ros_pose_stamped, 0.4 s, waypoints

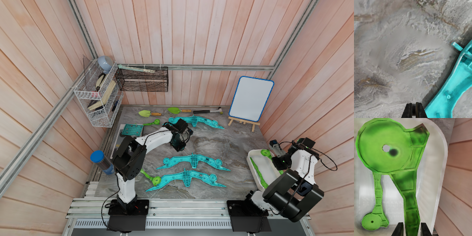R 193 -490 129, 24 -16 -96, 19 -96 20, 15. L 324 46 83, 22 -21 -95, -80 -60 -5, 4. Camera -128 67 886, 65 -1 -76, 0 -100 1
right_pose: {position: {x: 0.1926, y: -0.4897, z: 0.1291}, orientation: {x: 0.983, y: 0.109, z: 0.112, w: 0.092}}
right_gripper: {position: 0.0154}
left_pose: {position: {x: 0.3235, y: 0.0458, z: 0.0834}, orientation: {x: 0.882, y: -0.447, z: 0.145, w: 0.043}}
left_gripper: {position: 0.0041}

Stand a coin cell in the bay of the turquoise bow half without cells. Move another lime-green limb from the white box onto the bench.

right_pose: {position: {x: 0.1926, y: -0.4897, z: 0.1283}, orientation: {x: 0.984, y: 0.109, z: 0.111, w: 0.090}}
right_gripper: {position: 0.0000}
left_pose: {position: {x: 0.2639, y: -0.1113, z: 0.0841}, orientation: {x: 0.954, y: -0.193, z: 0.228, w: 0.035}}
left_gripper: {position: 0.0014}
